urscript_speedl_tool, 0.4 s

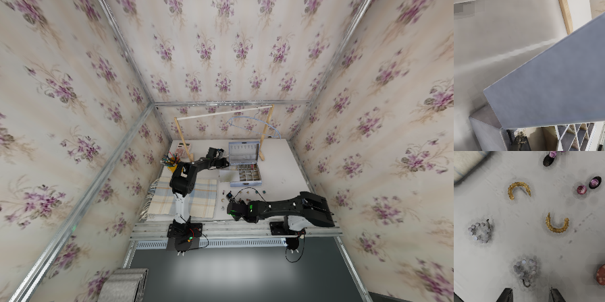R 45 843 233, -33 87 38, 75 0 66, 28. L 18 820 544, 78 58 24, 63 -74 -24, 0. Camera 886, 0 77 64, 100 0 0

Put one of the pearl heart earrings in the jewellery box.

speedl(in_tool([-0.002, -0.006, -0.001, 0.02, -0.02, -0.03]), a=5) # right
rq_move(178) # right
speedl(in_tool([0.000, 0.000, 0.000, 0.00, 0.00, 0.00]), a=5) # left
rq_move(255) # left
